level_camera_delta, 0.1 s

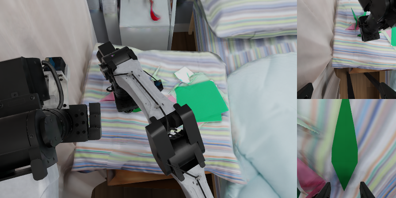R -67 757 347, 0 100 0, 23 0 -97, 43. L -156 490 193, -1 89 46, 100 -2 5, 95. Camera 793, 0 90 44, 100 0 0

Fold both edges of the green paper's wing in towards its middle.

R500509501501501500500
